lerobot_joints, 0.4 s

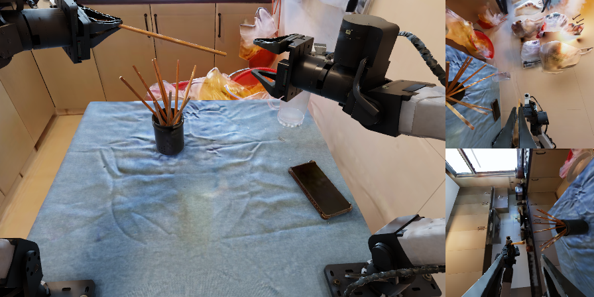R joints 27 60 40 16 -17 90, 309 -95 304, 72 69 -7, -7 -4 -100, 56. L joints -3 69 59 -1 49 -67, 352 167 348, 61 -78 -13, -11 -25 96, 5. Camera -195 26 544, 73 -9 -68, -8 -100 4
{"right_j1.pos": 27.4, "right_j2.pos": 60.1, "right_j3.pos": 39.9, "right_j4.pos": 15.8, "right_j5.pos": -16.8, "right_j6.pos": 90.0, "right_grip.pos": 60, "left_j1.pos": -2.7, "left_j2.pos": 69.1, "left_j3.pos": 58.9, "left_j4.pos": -1.3, "left_j5.pos": 49.3, "left_j6.pos": -67.4, "left_grip.pos": 5}

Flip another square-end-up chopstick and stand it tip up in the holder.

{"right_j1.pos": 26.8, "right_j2.pos": 58.9, "right_j3.pos": 39.1, "right_j4.pos": 18.6, "right_j5.pos": -17.9, "right_j6.pos": 90.3, "right_grip.pos": 61, "left_j1.pos": -11.4, "left_j2.pos": 76.3, "left_j3.pos": 77.8, "left_j4.pos": -30.6, "left_j5.pos": 32.9, "left_j6.pos": -42.4, "left_grip.pos": 0}
